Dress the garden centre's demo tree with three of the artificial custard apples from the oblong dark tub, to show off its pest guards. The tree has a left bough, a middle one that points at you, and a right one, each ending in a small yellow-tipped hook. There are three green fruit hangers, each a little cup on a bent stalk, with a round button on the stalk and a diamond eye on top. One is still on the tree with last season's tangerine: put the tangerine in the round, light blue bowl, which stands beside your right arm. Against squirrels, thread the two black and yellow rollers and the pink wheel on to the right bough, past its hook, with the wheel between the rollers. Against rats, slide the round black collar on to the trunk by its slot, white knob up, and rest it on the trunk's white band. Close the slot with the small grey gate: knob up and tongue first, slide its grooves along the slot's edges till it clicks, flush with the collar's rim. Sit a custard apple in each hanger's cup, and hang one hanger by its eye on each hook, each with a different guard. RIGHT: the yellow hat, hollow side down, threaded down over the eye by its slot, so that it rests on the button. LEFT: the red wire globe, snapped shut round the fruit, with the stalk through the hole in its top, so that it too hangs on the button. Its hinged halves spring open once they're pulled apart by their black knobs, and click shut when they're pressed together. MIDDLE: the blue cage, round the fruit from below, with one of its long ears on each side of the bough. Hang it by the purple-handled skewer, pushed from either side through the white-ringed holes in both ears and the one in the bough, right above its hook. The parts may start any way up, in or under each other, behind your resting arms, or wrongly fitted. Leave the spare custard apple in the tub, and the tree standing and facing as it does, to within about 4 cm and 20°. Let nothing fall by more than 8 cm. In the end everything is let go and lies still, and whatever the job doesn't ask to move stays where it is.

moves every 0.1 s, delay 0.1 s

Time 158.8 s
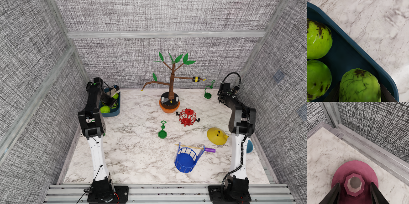C550 R641717430560569540556499417049 L428705418527591531578498438051

R498498496498507501500 L499489504
R498498497498508500500 L498485506
R498498497498509500500 L498484507503500501500
R497498496498506500500 L498490506
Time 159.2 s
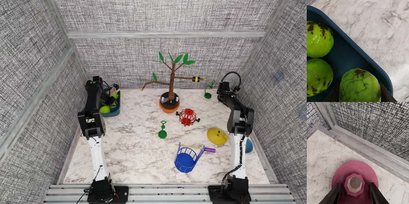C550 R642717430562570535550499413049 L428702418527591531578498438051

R497498496498504500500 L499497505
R496498495497502501500 L499501505
R496498496 L498501506
R496498496 L498500507
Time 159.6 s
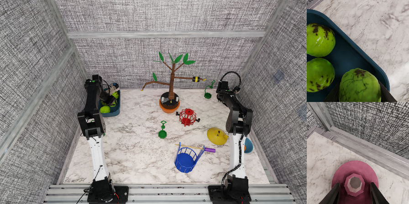C550 R642717430563570533547500412049 L428701417527591531578498438051

R496498496 L498500507
R496498497 L498499507
R496498497 L498499507
R496498497 L498499507
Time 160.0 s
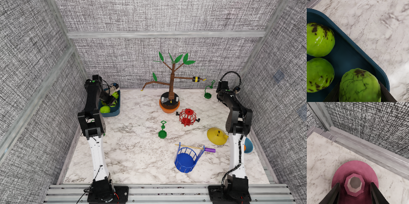C550 R642717430563570533546500411049 L428701417527591530578497438051

R496498497 L498499507
R496498497 L498499507
R496498497 L498499507
R496498497 L498499507
R496498497 L498499507
R496498498 L498499507
R497498498 L498499507
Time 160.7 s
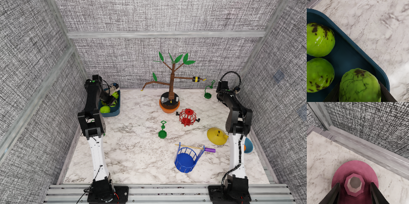C550 R642717429564570532546498411049 L428701417527591531578497438051

R497498499 L498499507
R498498500 L498499507
R498498500 L498500506
R498498500 L498500506
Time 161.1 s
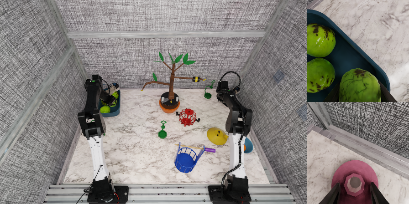C550 R642717429563571532546498411049 L428701418527591531578498438051

R497498500 L498500505
R498498500 L499500506
R498498500 L499500506
R498498500 L499500506
R498498500 L498500505
R498498500 L498499505
R498498500 L498500505
R498496500 L499499505
R498493500 L499499505
R498492501500496500500 L498499505
R499490502501494500500 L498500505
R500490503501487500500 L498499505
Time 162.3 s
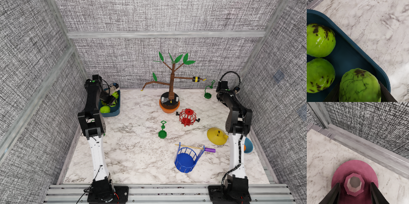C550 R641717429563571531547497412049 L428701418527591531578498438051

R500491503501482500500 L499499505
R500491505501477501500 L499499505
R501491508502475502500 L499499505
R503491509502474502500 L498499505
